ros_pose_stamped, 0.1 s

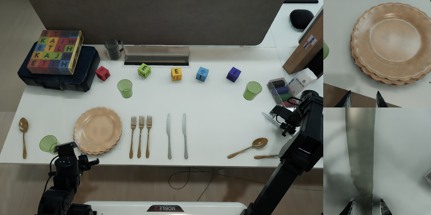R 407 -557 13, -4 -7 -100, 72 -69 2, 23. L 211 333 146, 71 21 -67, 29 -96 0, 24. Camera -2 4 958, 47 2 -88, 3 -100 -1
right_pose: {position: {x: 0.4067, y: -0.5572, z: 0.0130}, orientation: {x: 0.920, y: 0.391, z: -0.030, w: 0.024}}
right_gripper: {position: 0.0233}
left_pose: {position: {x: 0.2110, y: 0.3332, z: 0.1462}, orientation: {x: -0.904, y: -0.135, z: -0.401, w: 0.058}}
left_gripper: {position: 0.0240}

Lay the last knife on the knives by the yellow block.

right_gripper: {position: 0.0243}
left_pose: {position: {x: 0.2061, y: 0.3551, z: 0.1535}, orientation: {x: -0.891, y: -0.117, z: -0.436, w: 0.054}}
left_gripper: {position: 0.0244}
